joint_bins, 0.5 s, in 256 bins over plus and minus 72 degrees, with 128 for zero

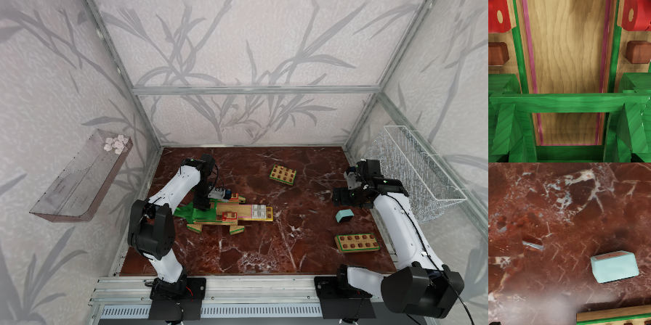R joints -7 70 67 -65 0 -2, 266 -337 190, 36 -3 -93, -9 -100 0, 88. L joints -15 99 80 -71 0 78, 302 223 118, 0 1 -100, -100 5 0, 67. Camera -116 56 886, 64 0 -77, -1 -100 -1

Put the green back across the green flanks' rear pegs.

128 128 128 128 128 128 238 128 128 127 129 128 128 71
